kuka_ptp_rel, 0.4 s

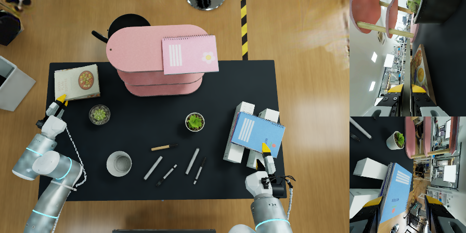R joints -110 80 -54 141 -26 138 -50, 681 -405 246, 79 2 -61, 61 2 79, 90. L joints 47 83 23 89 9 83 117, 943 475 68, 91 -38 -17, -20 -6 -98, 12. Camera 645 -67 1207, 18 0 -98, 2 -100 0

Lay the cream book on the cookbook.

R: GRIP(90.3)
L: PTP_REL {A1 2.80, A2 -2.00, A3 2.11, A4 0.15, A5 0.46, A6 2.94, A7 -3.26}
L: GRIP(51.4)
